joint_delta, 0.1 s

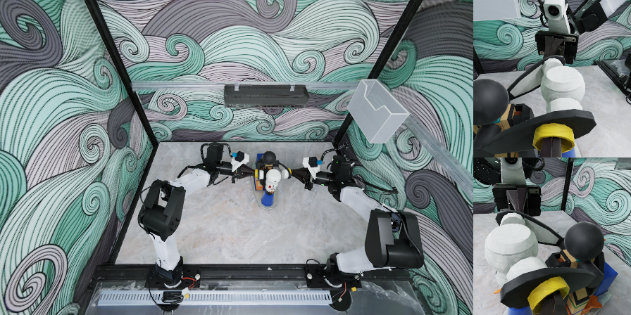R joints -4 84 46 10 -71 -32, 347 -169 216, 36 92 -15, 93 -35 9, 0. L joints -22 105 69 11 68 26, 344 -8 215, -4 -99 -15, -100 5 -4, 0. Camera -138 68 869, 66 -1 -75, 0 -100 0

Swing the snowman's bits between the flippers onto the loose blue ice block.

R512502496511506506500 L489499495511483494500
